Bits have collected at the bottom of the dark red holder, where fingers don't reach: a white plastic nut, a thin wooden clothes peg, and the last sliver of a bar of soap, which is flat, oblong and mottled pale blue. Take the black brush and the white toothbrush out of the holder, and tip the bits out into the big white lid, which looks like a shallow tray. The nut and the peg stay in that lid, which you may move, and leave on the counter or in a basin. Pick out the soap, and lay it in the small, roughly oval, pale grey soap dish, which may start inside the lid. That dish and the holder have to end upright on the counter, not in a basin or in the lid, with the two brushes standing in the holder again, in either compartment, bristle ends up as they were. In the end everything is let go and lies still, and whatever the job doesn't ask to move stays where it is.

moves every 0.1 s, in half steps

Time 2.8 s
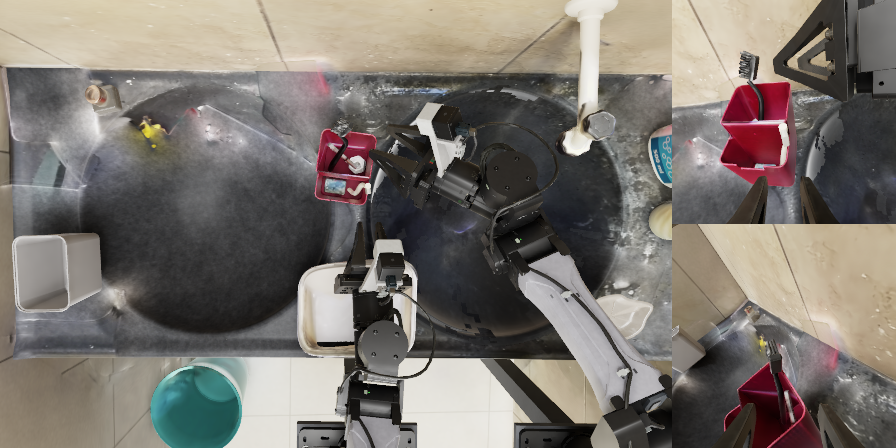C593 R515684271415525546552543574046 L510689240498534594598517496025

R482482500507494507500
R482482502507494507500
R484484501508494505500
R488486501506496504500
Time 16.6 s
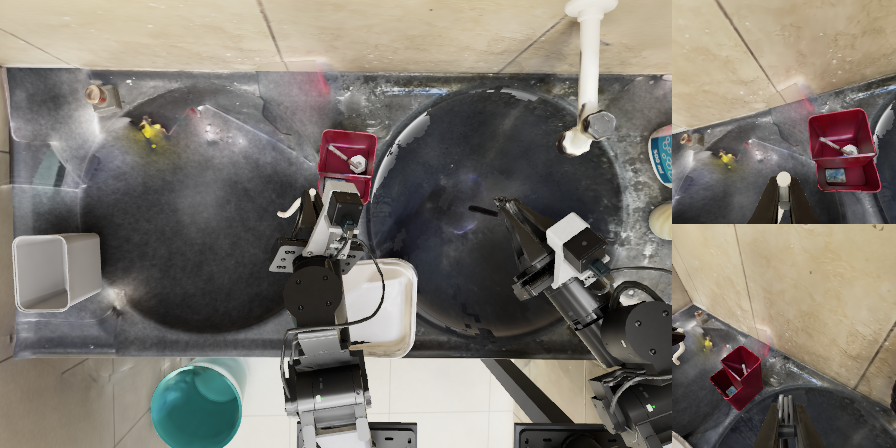C593 R551653249444528578582505558012 L487665251489558581592536487008

L390620469419524529500
L395656463409524527500
L403668462410526521500
L409664462412528517500
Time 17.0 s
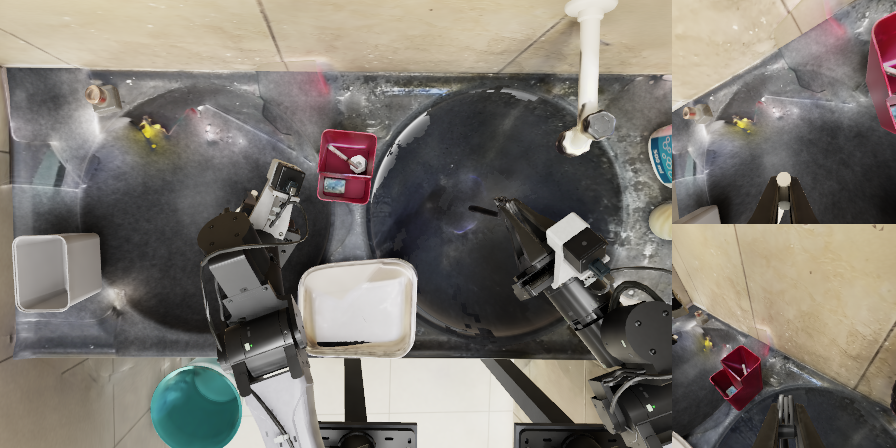C593 R551653249444528578582505558012 L466682250484581556585540466008

L416660467417528511500
L423662465417528509500
L441670461419528503500
L457676456420528497500
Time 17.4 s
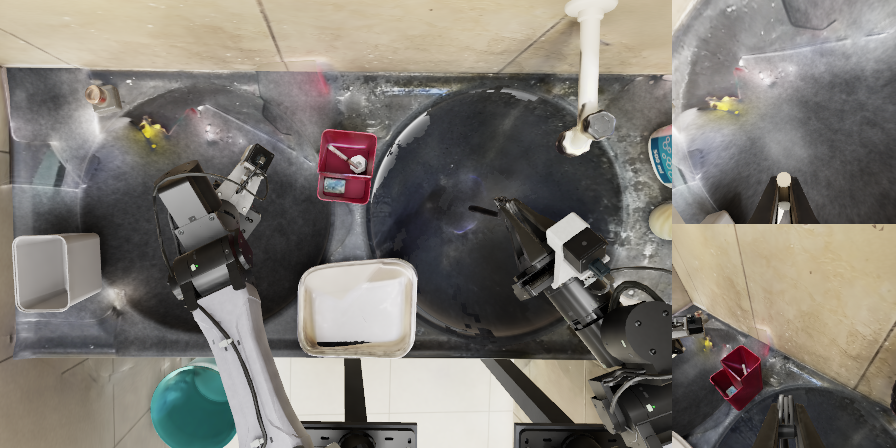C593 R551653249444528578582505558012 L452702251483594528578530445008

L482684454420528491500
L496688453423528486500
L502692472437524487500
L503692490451520490500
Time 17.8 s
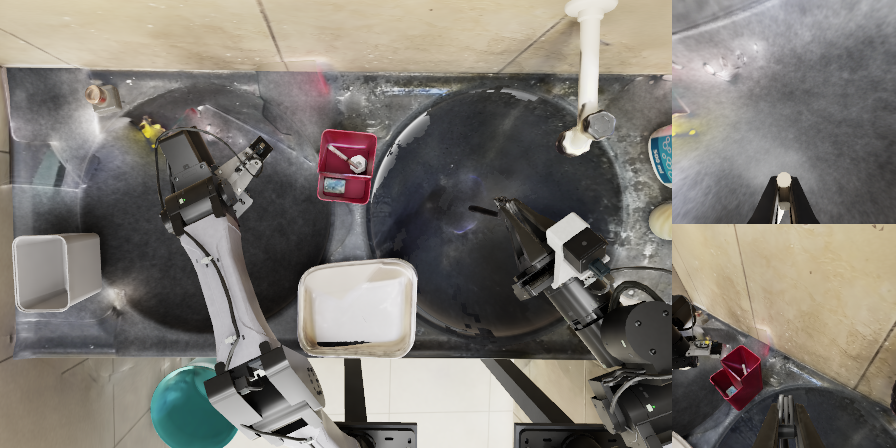C593 R551653249444528578582505558012 L446727254487599506570513430008

L513680483461514489500
L523668470467508489500
L530640454471504490500
L528618456477502492500
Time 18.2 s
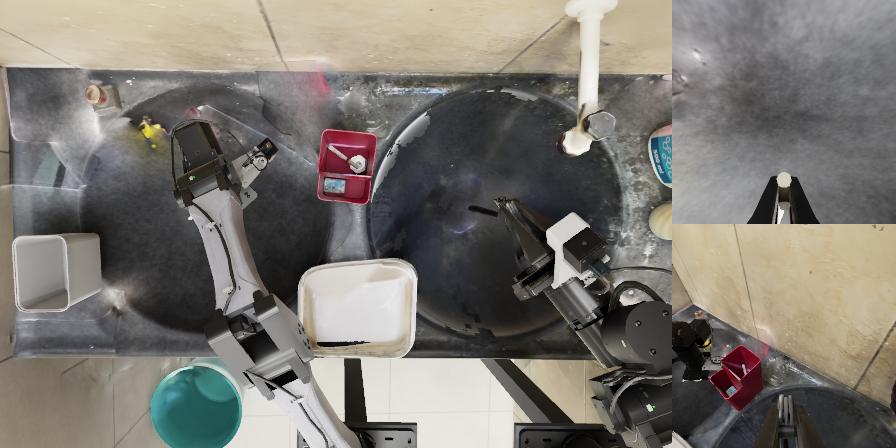C593 R551653249444528578582505558012 L446746254490599497569505427008

L523596464482502495500
L521584468484502495500
L525578460481502492500
L530578452477502492500
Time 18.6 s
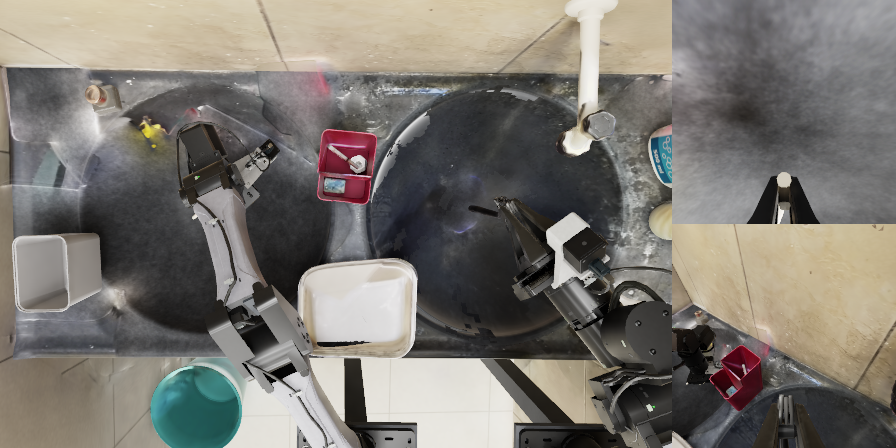C593 R551653249444528578582505558012 L446753254490599497569504427008

L530568452477502492500
L528558456479502492500
L525550460481502492523
L525546462482502495523
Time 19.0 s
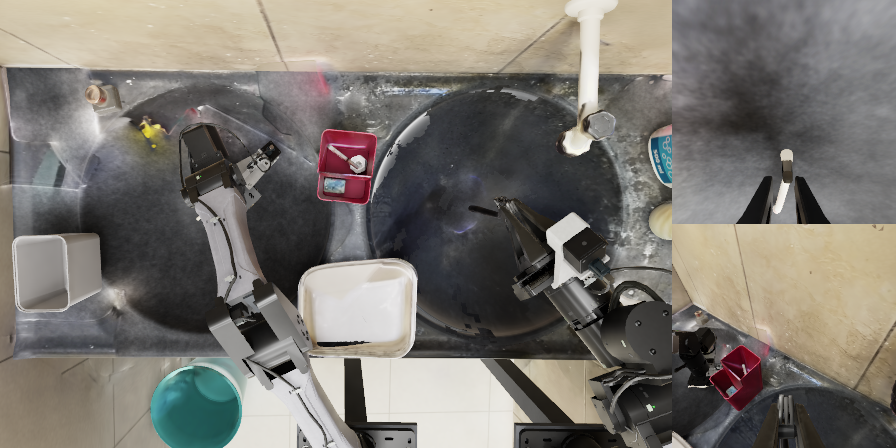C593 R551653249444528578582505558012 L446755254491599496569503427023

L528548458481502492513
L528550456481502492500
L526546458481502492500
L523534464484502495500
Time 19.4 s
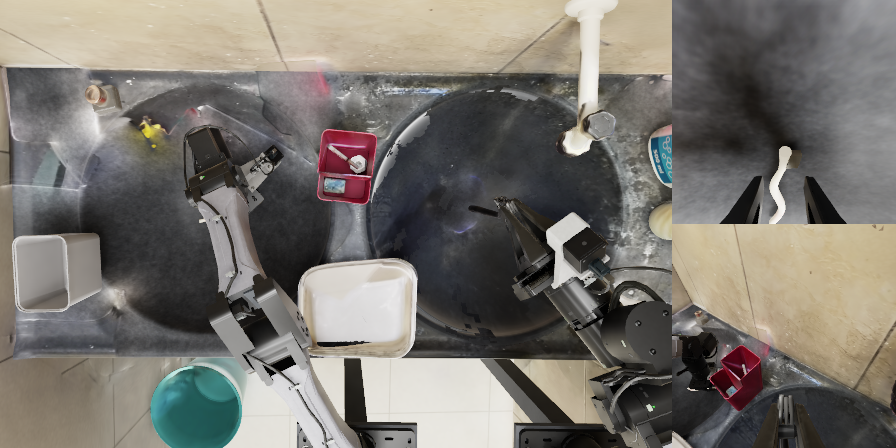C593 R551653249444528578582505558012 L447760251492599492568499427030

L518516473488502495500
L511504485492502497500
L507498491
L505498490
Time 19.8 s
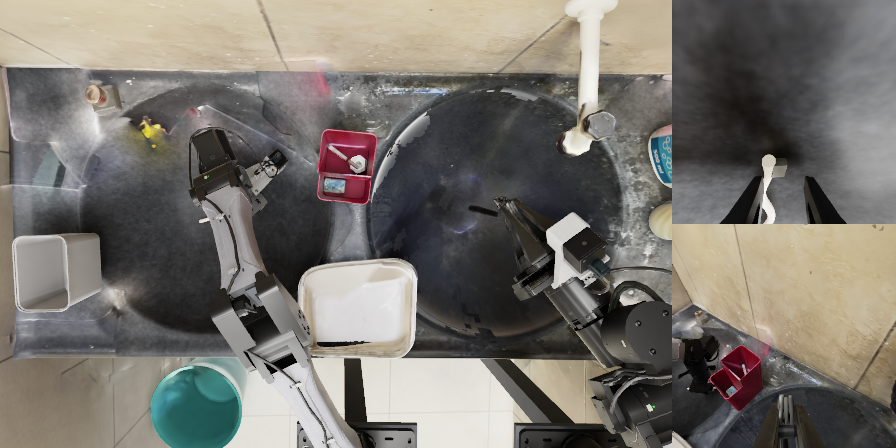C593 R551653249444528578582505558012 L449761249492599489568497427030

L505500490
L505500492
L505500492
L504500494
L504500494
L504500494
L502500494
L502500496
L502500496
L502500496
hold
L506484497498496496500
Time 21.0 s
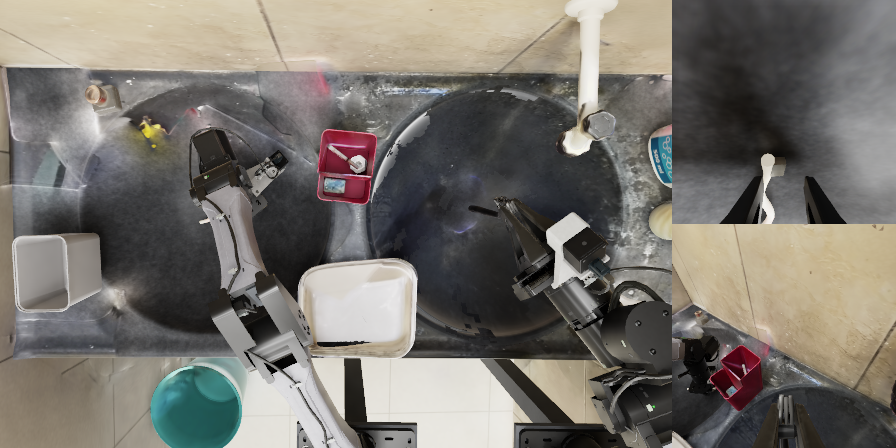C593 R551653249444528578582505558012 L449761249493599488568496426030

L512468495499494494500
L504424522518488498500
L491382557540482503500
L490324571566472505500
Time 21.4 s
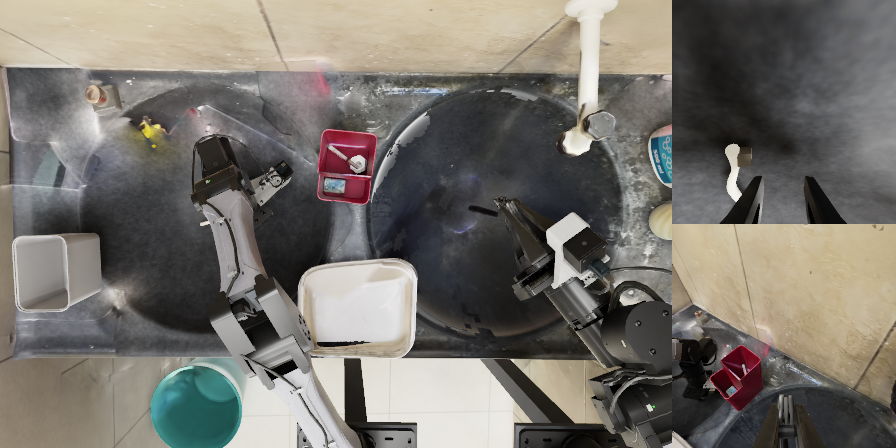C593 R551653249444528578582505558012 L453758242498598482569489429030

L485272589590462507500
L497260584606456503508
L505272585617454498508
L516300572617454490521
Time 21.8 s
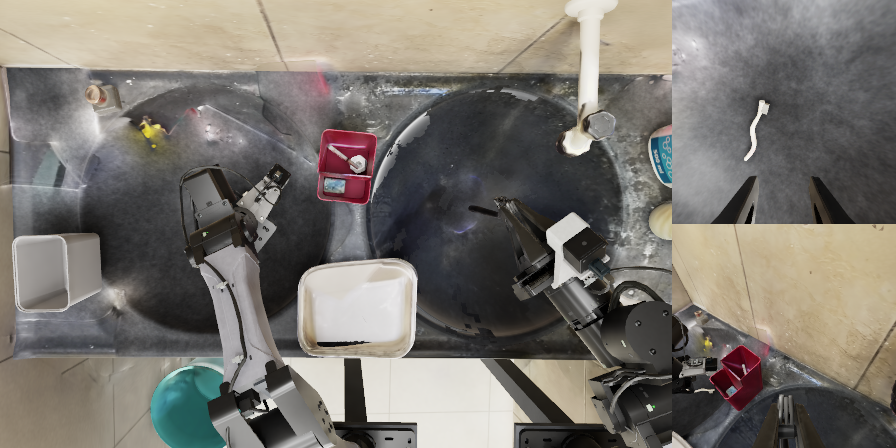C593 R551653249444528578582505558012 L458731242499600509579507439038

L525316566618454484517
L535320563618458480526
L539312563622462480518
L539314565622466480526
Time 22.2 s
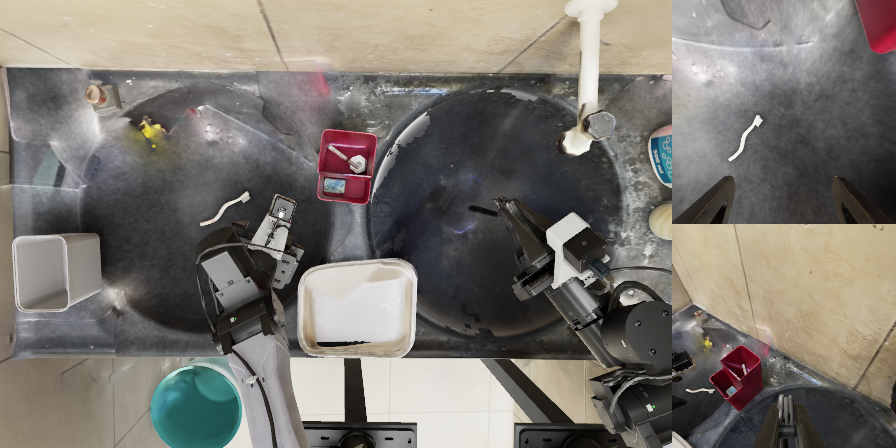C593 R551653249444528578582505558012 L470714235503588548593515465075

L541318566620472482517
L542330570616478482513
L547336568612482483505
L549344568610488485500
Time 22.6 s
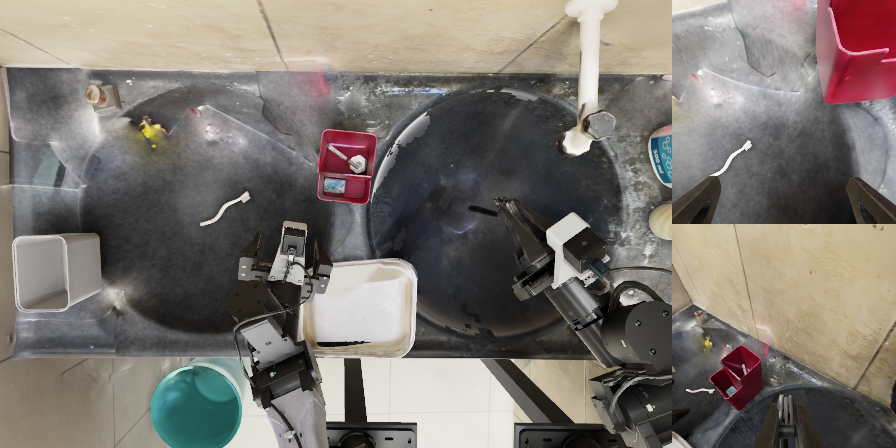C593 R551653249444528578582505558012 L480708233503568573598512484092

L547346566607490487500
L545354564605494487500
L547358562603496487500
L552396552590500483500
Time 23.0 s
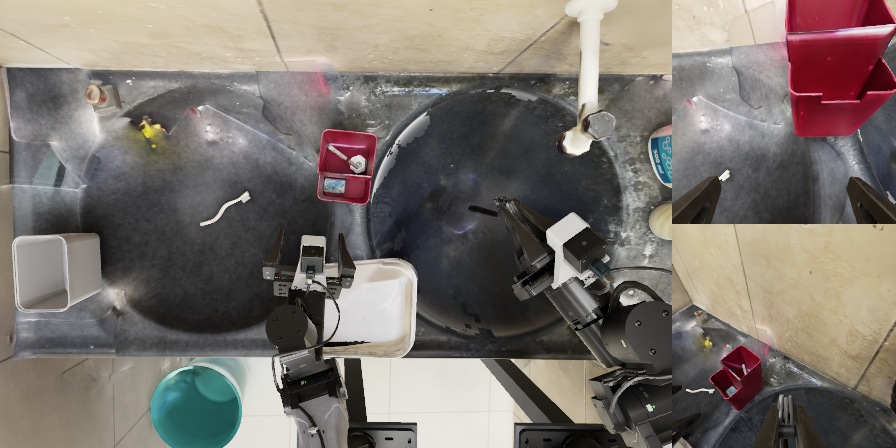C593 R551653249444528578582505558012 L488706235505550587599507490092

L563436537576502480500
L556448529562504483500
L544446528553504488500
L519414536555500495500
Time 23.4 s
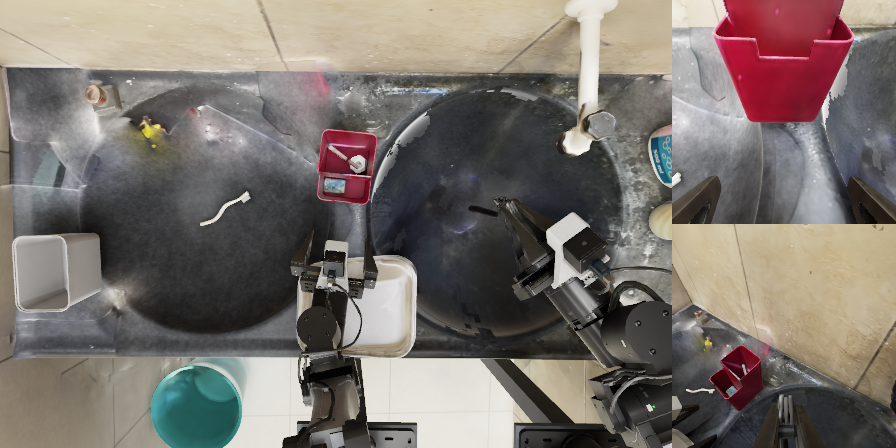C593 R551653249444528578582505558012 L499717234514543589599496486092

L499394538554498500500
L491392537550496502500
L491400531546496502500
L492410529540496501500
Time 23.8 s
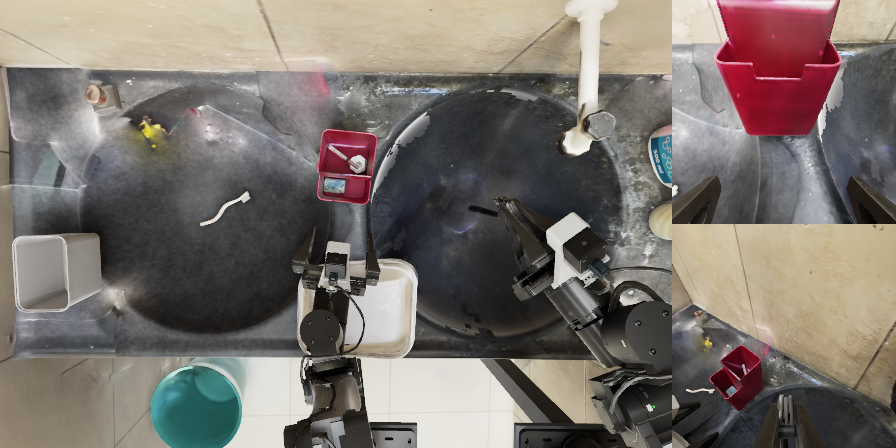C593 R551653249444528578582505558012 L500714235514538592599496486092

L492412527540496501500
L492418525538496503500
L492422523536498505500
L494432520530498504500
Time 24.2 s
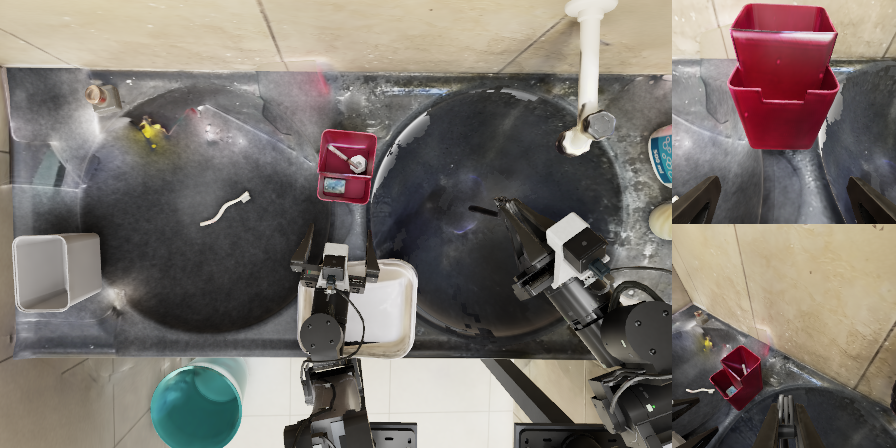C593 R551653249444528578582505558012 L499710237513532594599496487092

L495444516526500504500
L497452514522500506500
L497458512518500505500
L497470508514500503500
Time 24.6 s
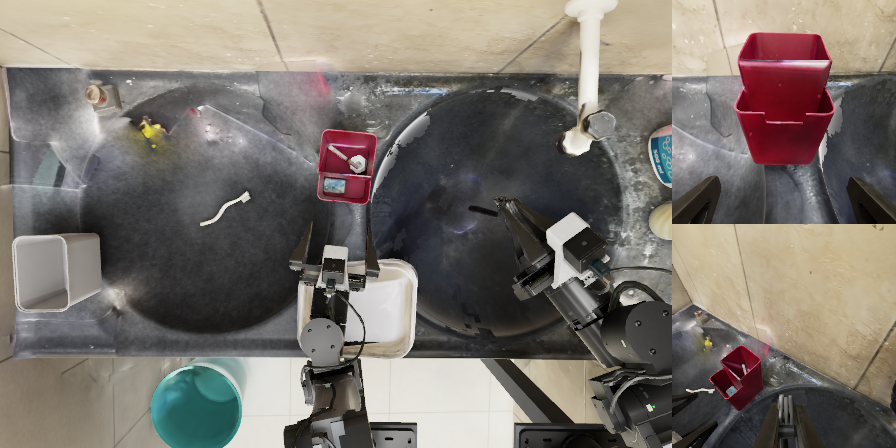C593 R551653249444528578582505558012 L499706238513526596599498487092

L498478506510500503500
L498484504506500502500
L500492502
hold
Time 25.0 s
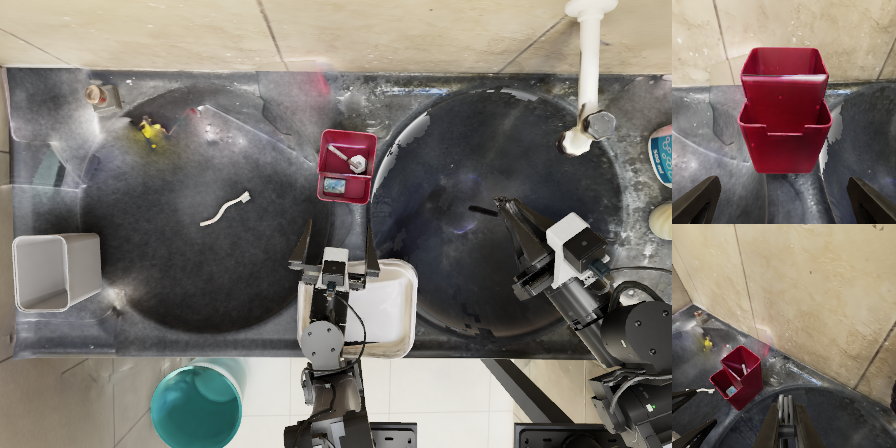C593 R551653249444528578582505558012 L499704239513522597599499487092

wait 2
L500506500
L500506500
L500506500
L500506500
L500506500
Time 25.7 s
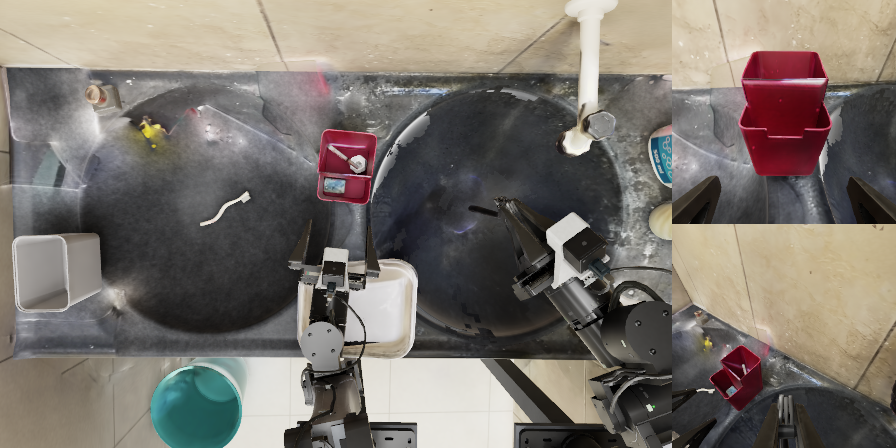C593 R551653249444528578582505558012 L499704239513522597599499487092

L500504500
hold
hold
hold
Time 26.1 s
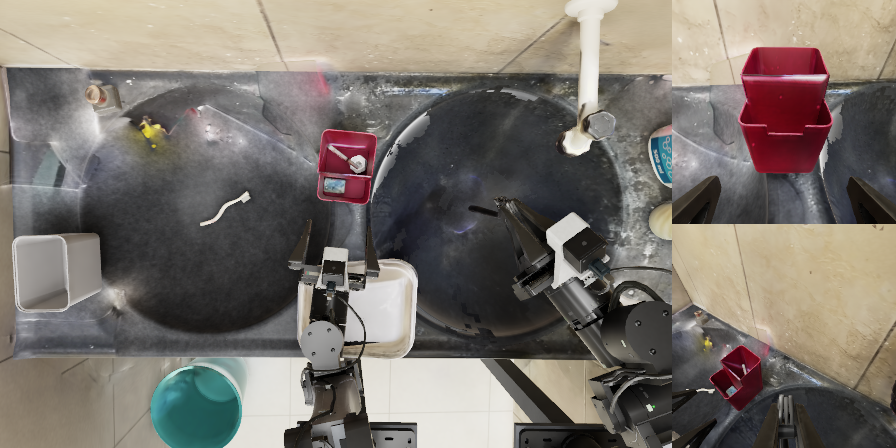C593 R551653249444528578582505558012 L499704239512523597599499487092

hold
hold
L497506512500496500500
L494514522500492498500
L497526534498492498500
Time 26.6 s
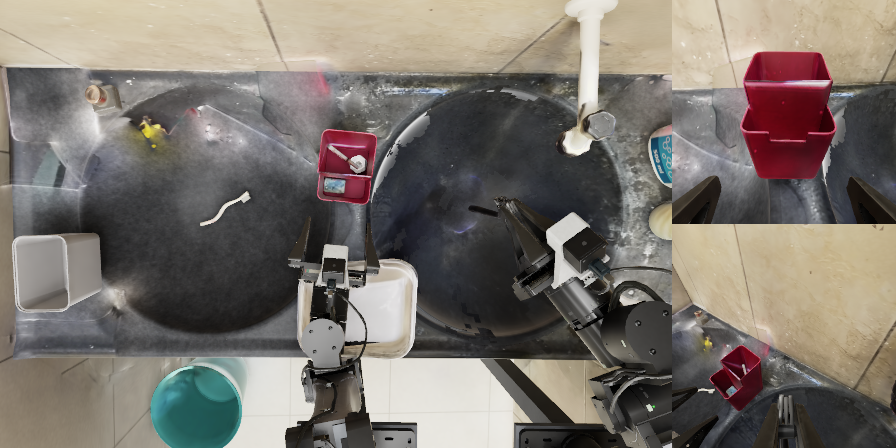C593 R551653249444528578582505558012 L499704241511522597599500489092

L503540538492494497500
L505538541494496498500
L504530543494498498500
L502536542492498495500
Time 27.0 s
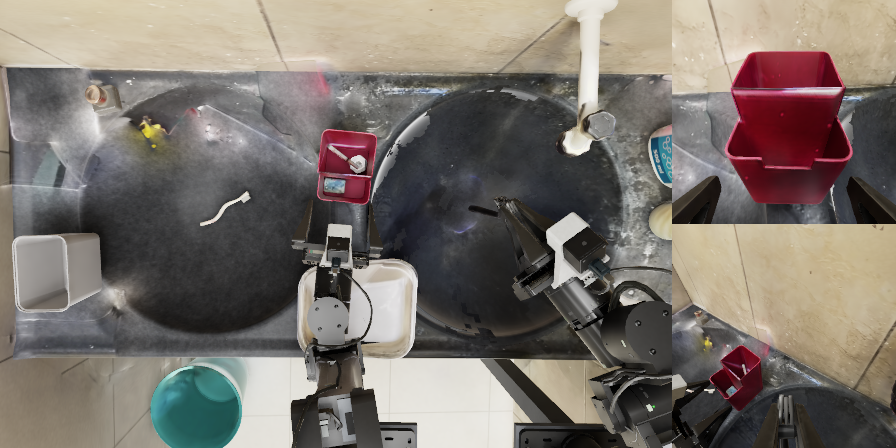C593 R551653249444528578582505558012 L499705248510521597599502490092

L503538540492498495500
L505542541490498495500
L507544539490500495500
L509534535494502496500
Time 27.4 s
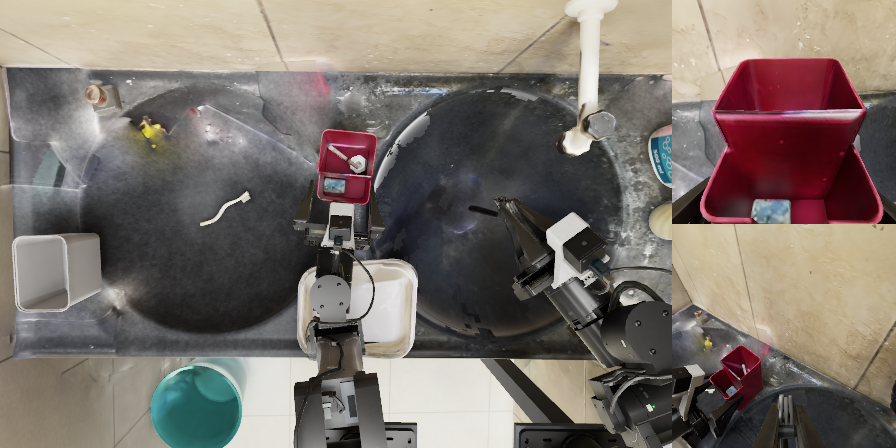C593 R551653249444528578582505558012 L500706256510521597599502490092

L510530529496502496500
L507530515494502496500
L506530504494500496500
L504532500492500495500
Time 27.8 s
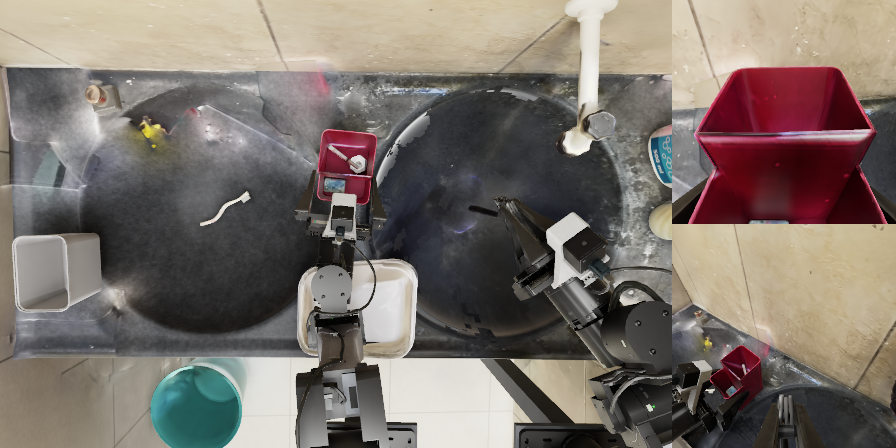C593 R551653249444528578582505558012 L501706258511519598599503489092

L502534498492500495500
L502534498492500495494
L502532498492500495494
L502524498494500496488
L502510500498500496488
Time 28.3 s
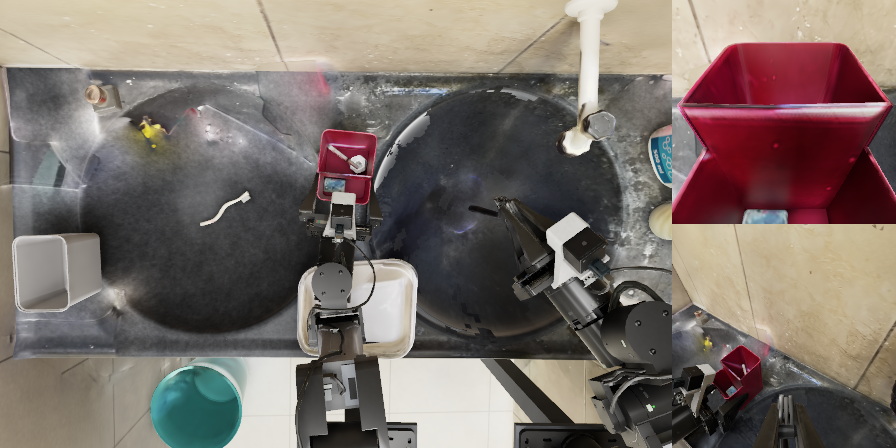C593 R551653249444528578582505558012 L501710258511522597599501489082

L502502502500500498488
L502502502500500498488
L502502500500500500494
L502502500500500500494
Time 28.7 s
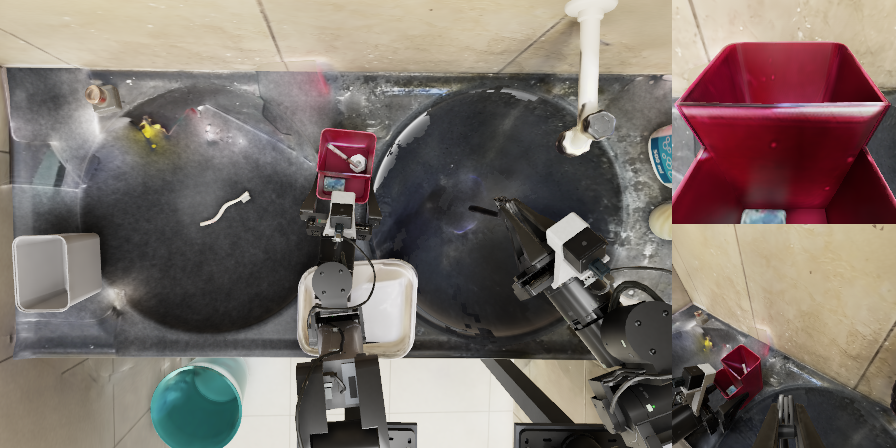C593 R551653249444528578582505558012 L501710258511522597599500489079

L502508494492500499494
L503514490484502497504
L503488490484502497500
L503462492486502499500
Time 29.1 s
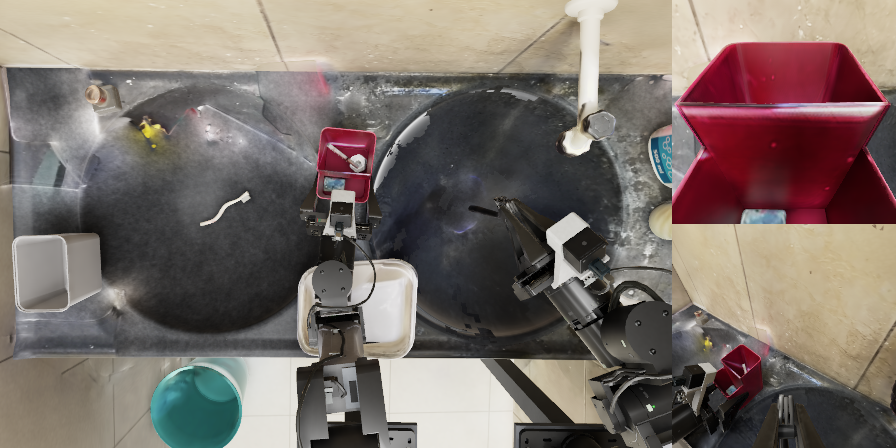C593 R551653249444528578582505558012 L501710258510525596599499489079

L503440492492502499500
L502418496502502500500
L502416500510502501500
L502420502514502501500
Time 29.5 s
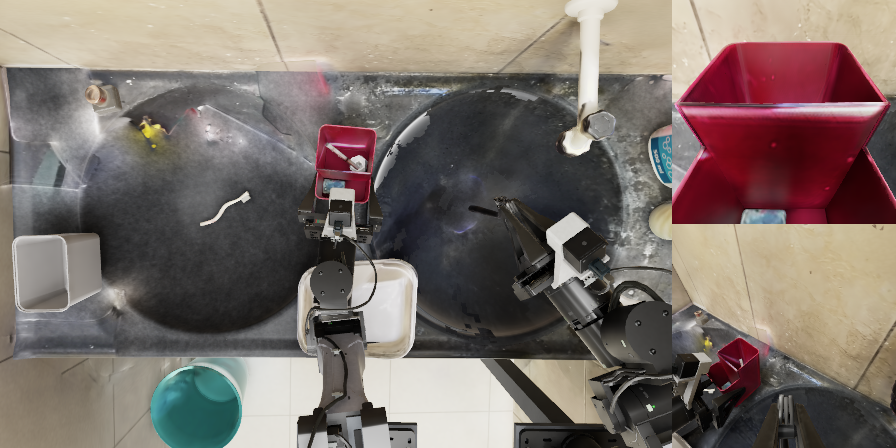C593 R551653249444528578582505558012 L501703258510528596599498490079

L502438502512502503500
L502450504512502503500
L502450504512502503500
L502450504512502503500
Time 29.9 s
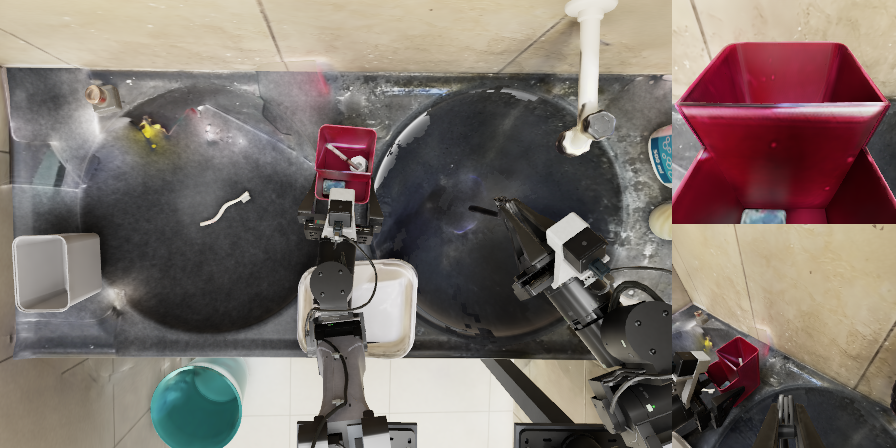C593 R551653249444528578582505558012 L501702258510528595599498490079

L502448504514502503500
L502446504514502503500
L501450506514502503500
L502466504510502503500
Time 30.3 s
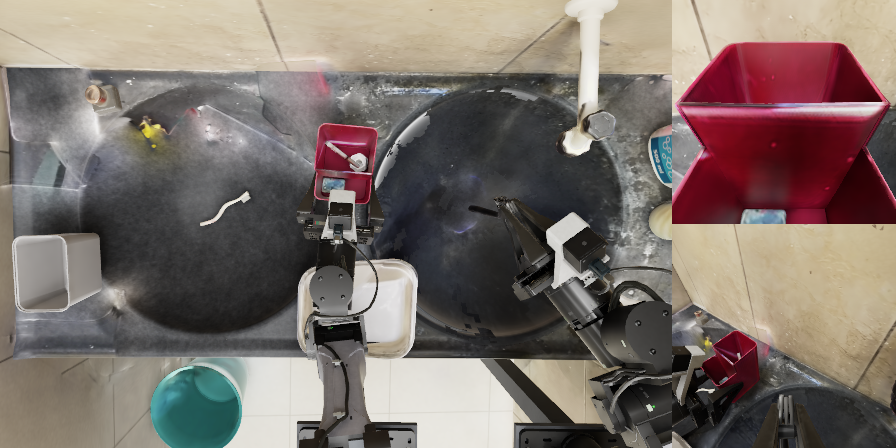C593 R551653249444528578582505558012 L501697258510524596599499490079

L500486502
L500496502
L502496502
L502496502
L500496502
L500496502
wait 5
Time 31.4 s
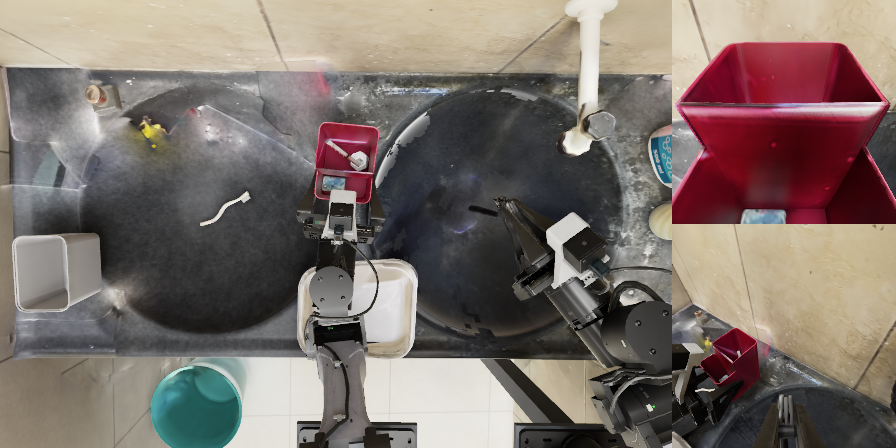C593 R551653249444528578582505558012 L501696258511523597599500489079

hold
hold
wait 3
L524520474483514483500
L548538450467528463500
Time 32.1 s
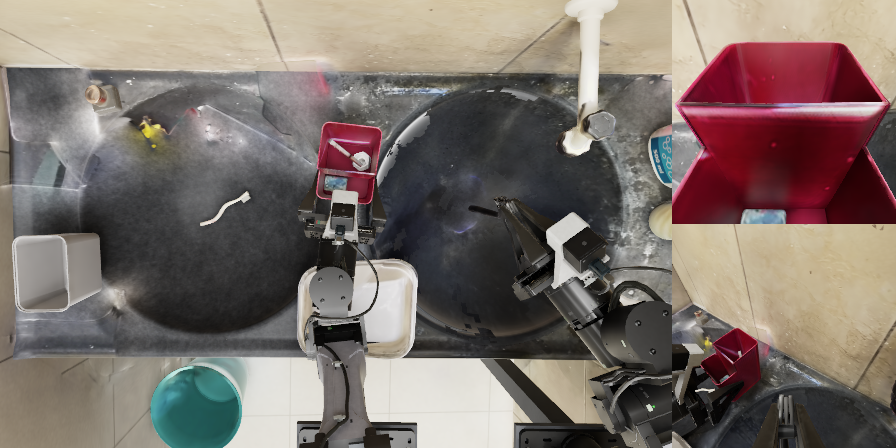C593 R551653249444528578582505558012 L502695258512523597599500487079

L556530406456536446500
L549520368447538433500
L539516341440534425500
L542514335436532420500
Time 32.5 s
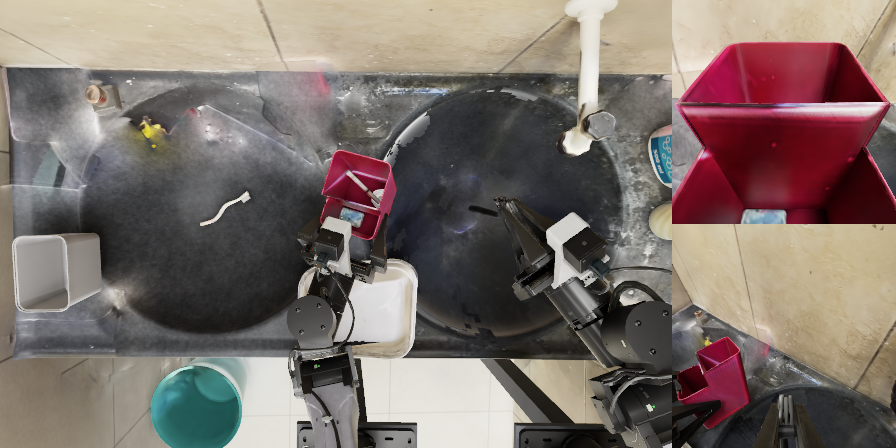C593 R551653249444528578582505558012 L506688244536527589592472471079

L554524336429528414500
L564536337421526409500
L570546339413520406500
L571550341410516404500
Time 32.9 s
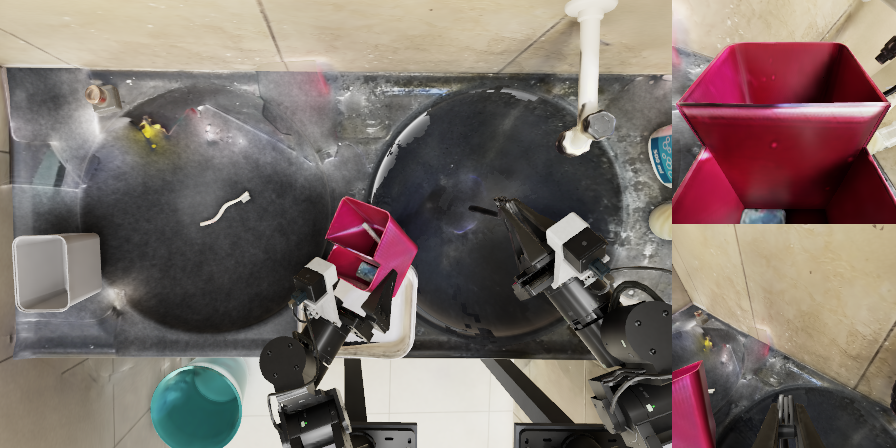C593 R551653249444528578582505558012 L511684225555530578573438472079

L577554342406512402500
L579552342404510402500
L579548350404508402500
L574540356406506404500
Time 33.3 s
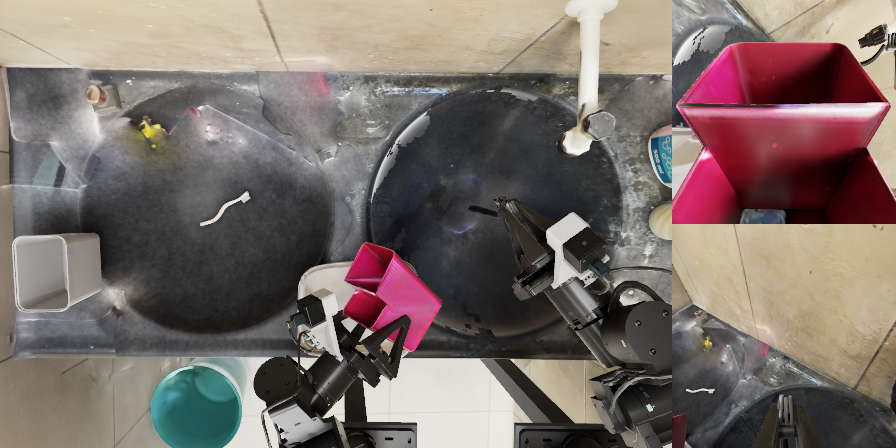C593 R551653249444528578582505558012 L519686207568530567546411493079

L564534377406500404500
L557526394406494402500
L545516423411488408500
L535510445417484415500
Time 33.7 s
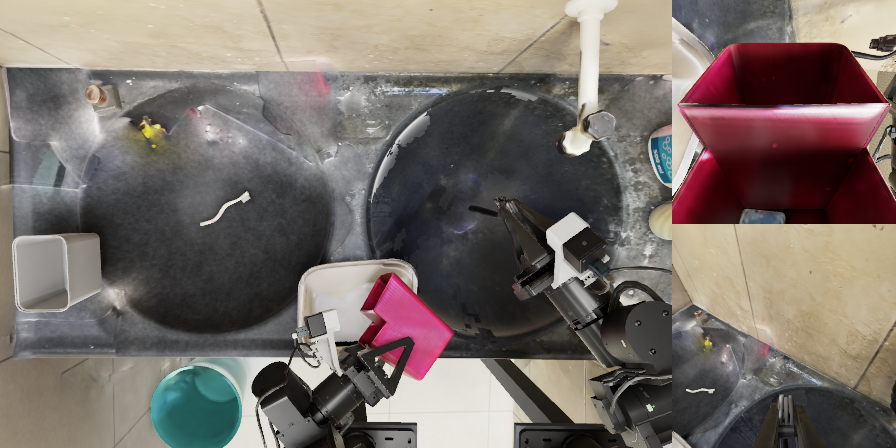C593 R551653249444528578582505558012 L523688197575526561514404524079

L525502464420484419500
L518500475422482423500
L513500483422482425500
L507500489422482427500
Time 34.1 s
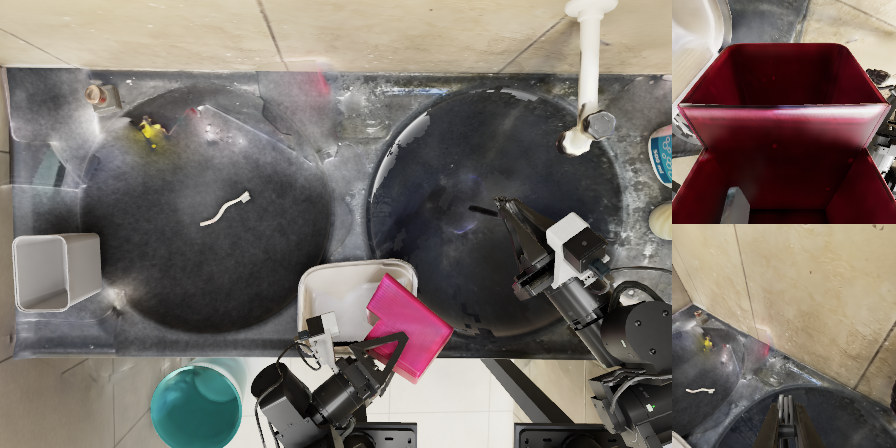C593 R551653249444528578582505558012 L524687197576524561491411546079

L500500496426482430500
L496498502427482432500
L491492509431484436500
L489488513435484438500
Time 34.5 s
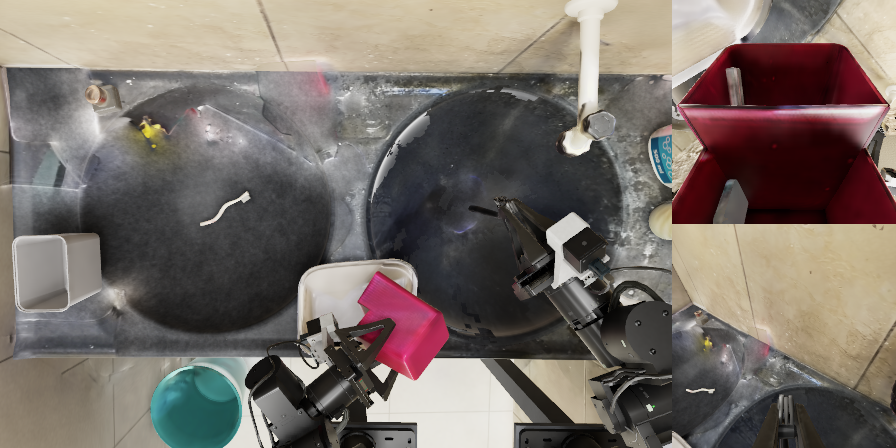C593 R551653249444528578582505558012 L522687199575524562465435567079

L489490511440486445500
L492492505446488449500
L496496500455492456500
L502498494463494463500
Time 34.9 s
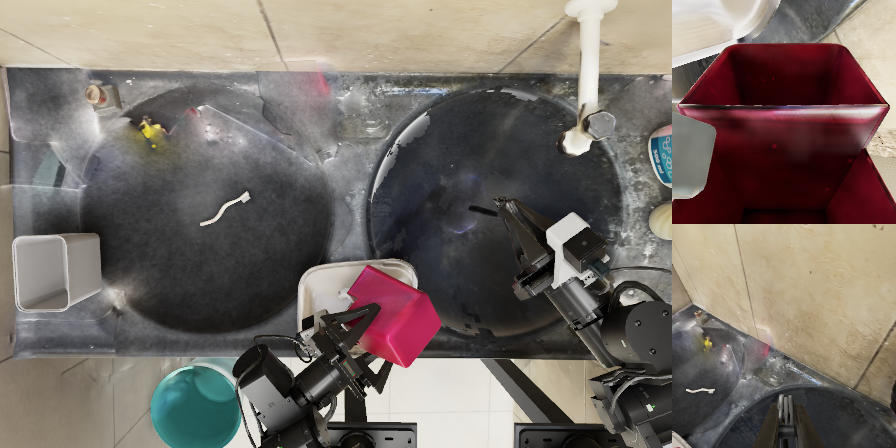C593 R551653249444528578582505558012 L518685203574524563454449573079

L509500487471496467500
L513502483474498470500
L513502483476498472500
L513502483478500474500
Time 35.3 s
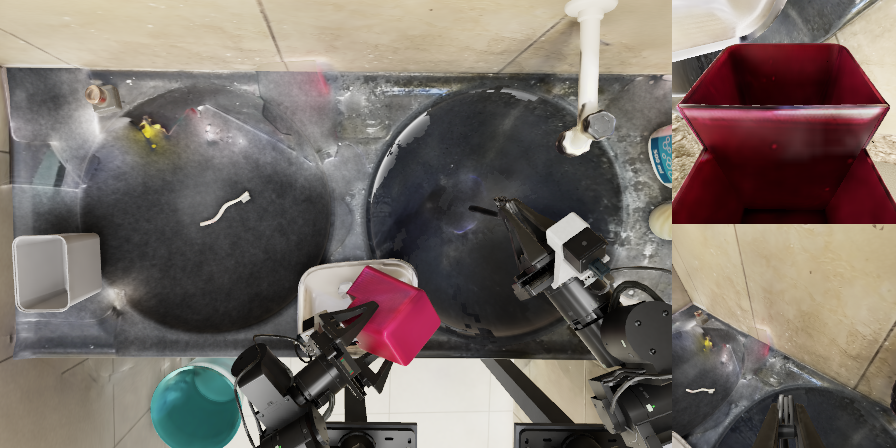C593 R551653249444528578582505558012 L518685203574524563452454574079

L514502481480500474500
L514502481480500476500
L511504483482500478500
L511506483482500480500
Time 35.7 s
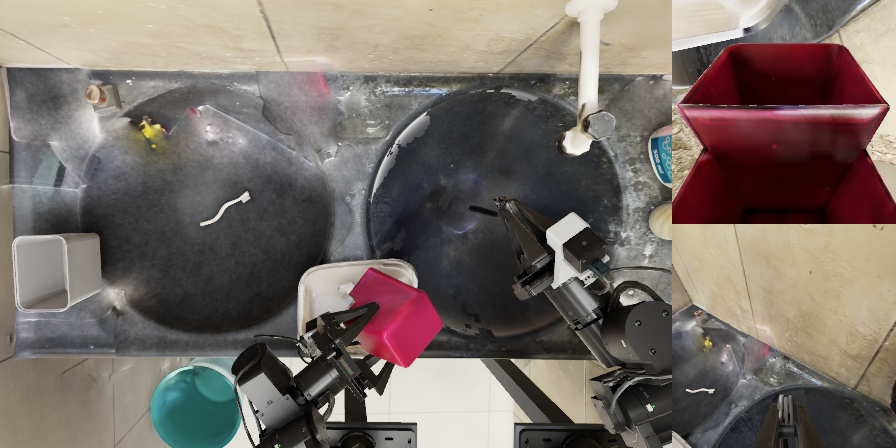C593 R551653249444528578582505558012 L519684203575522562450458576079

L509506487485500487500
L507504489489500491500
L505504492494500496500
L502502496
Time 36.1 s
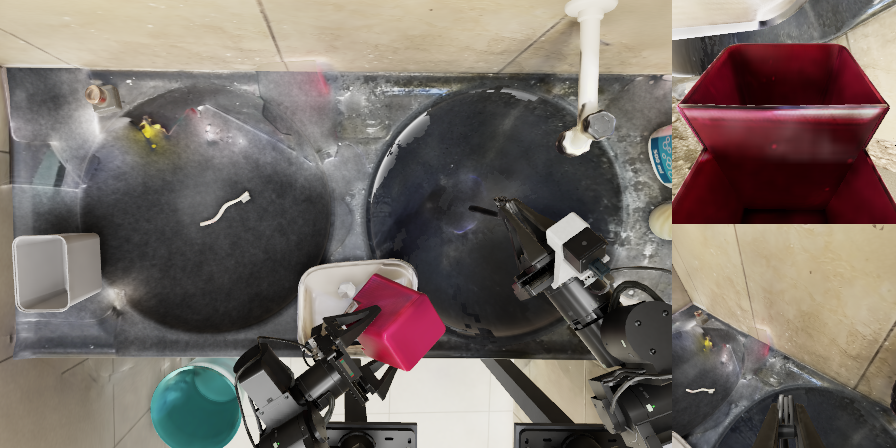C593 R551653249444528578582505558012 L520684201576521561448465578079

hold
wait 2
L502492500509502509500
L502480498517504517500
L499472508545512540500
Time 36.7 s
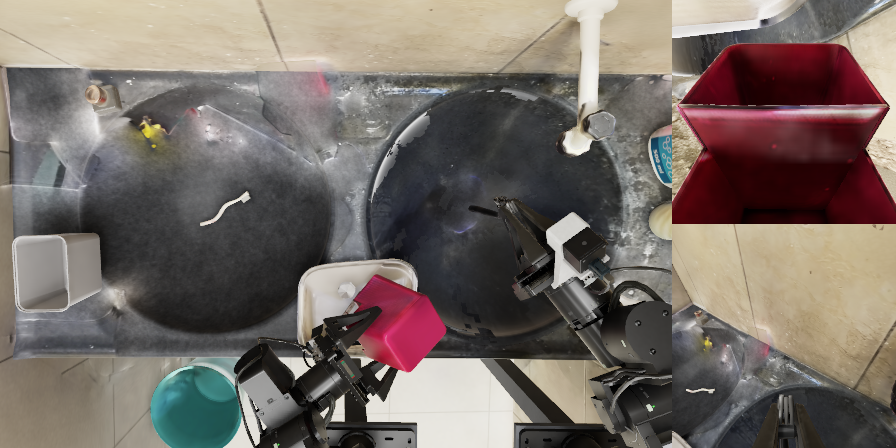C593 R551653249444528578582505558012 L520684201577521561449463577079

L497466518571518564500
L489470537589522586500
L486480549598522600500
L474486570601516615500
